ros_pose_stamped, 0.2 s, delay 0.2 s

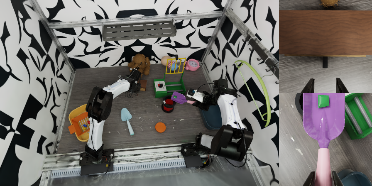R 238 -308 162, 39 36 -85, 85 -49 18, 23. L 437 57 72, 45 -11 -89, -22 -98 1, 29. Camera -181 50 940, 56 -3 -83, -8 -100 -2
right_pose: {position: {x: 0.2377, y: -0.3076, z: 0.1625}, orientation: {x: -0.821, y: -0.500, z: -0.269, w: 0.055}}
right_gripper: {position: 0.0228}
left_pose: {position: {x: 0.4373, y: 0.0565, z: 0.0716}, orientation: {x: 0.966, y: -0.107, z: 0.235, w: 0.031}}
left_gripper: {position: 0.0288}

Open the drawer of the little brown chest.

right_pose: {position: {x: 0.2358, y: -0.3043, z: 0.1650}, orientation: {x: -0.821, y: -0.511, z: -0.253, w: 0.017}}
right_gripper: {position: 0.0000}
left_pose: {position: {x: 0.4452, y: 0.0566, z: 0.0532}, orientation: {x: 0.966, y: -0.106, z: 0.235, w: 0.029}}
left_gripper: {position: 0.0277}
